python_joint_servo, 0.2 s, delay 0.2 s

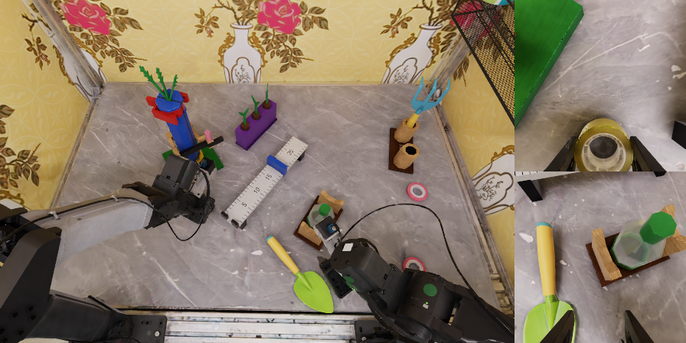R joints 56 46 24 -35 16 15, 160 -152 87, 52 29 -80, 57 -82 8, 44. L joints -25 93 42 -13 3 2, 304 156 22, 37 -22 -90, -46 -89 3, 48. Camera 10 -9 726, 49 3 -87, 2 -100 -2
right.servo_j([0.973, 0.804, 0.418, -0.604, 0.273, 0.263])
right.gripper.move(0.044)
left.servo_j([-0.441, 1.630, 0.733, -0.231, 0.051, 0.028])
left.gripper.move(0.048)

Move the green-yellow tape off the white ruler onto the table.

right.servo_j([1.155, 0.954, 0.471, -0.558, 0.287, 0.427])
right.gripper.move(0.045)
left.servo_j([-0.439, 1.647, 0.742, -0.224, 0.023, 0.034])
left.gripper.move(0.004)
